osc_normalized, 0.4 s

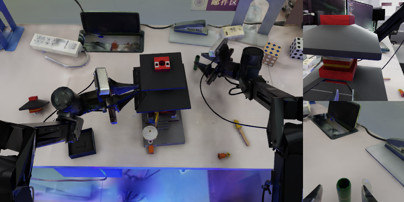R 602 -168 71, 57 78 -24, 81 -59 0, 41. L 405 49 197, 23 -97 12, -97 -23 -1, 18. Camera 0 -2 862, 48 1 -88, -1 -100 -1

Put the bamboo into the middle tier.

[0.025, 0.031, -0.008, 0.000, 0.000, 0.000, 0.06, 0.000, 0.000, 0.000, 0.000, 0.000, 0.000, 0.61]
